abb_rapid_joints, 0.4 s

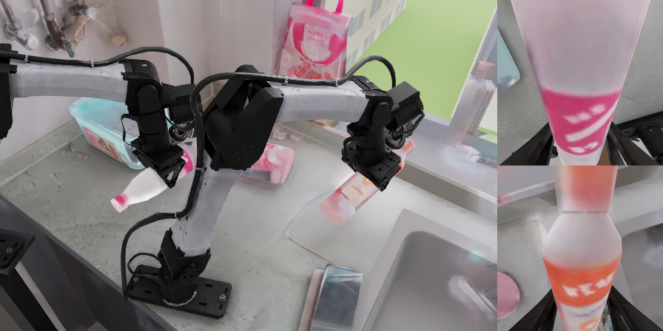R joints -50 113 95 -54 -2 -11, 294 -567 90, 22 -20 -95, -63 -78 2, 58. L joints -58 123 107 -74 1 -29, 216 -121 69, 0 0 -100, -49 -87 0, 59. Camera -395 -467 762, 69 17 -70, 23 -97 0
T_ROB_R: MoveAbsJ [-50.0,113.4,94.7,-54.4,-1.8,-10.6], vmax, fine, tool0;
T_ROB_R: g_MoveTo 57.7;
T_ROB_L: MoveAbsJ [-58.4,122.7,106.5,-74.5,0.6,-28.6], vmax, fine, tool0;
T_ROB_L: g_MoveTo 58.6;

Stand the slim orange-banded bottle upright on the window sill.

T_ROB_R: MoveAbsJ [-52.8,112.3,91.7,-21.8,-9.8,-3.7], vmax, fine, tool0;
T_ROB_R: g_MoveTo 17.2;
T_ROB_L: MoveAbsJ [-62.9,130.3,110.7,-71.6,0.9,0.6], vmax, fine, tool0;
T_ROB_L: g_MoveTo 17.8;
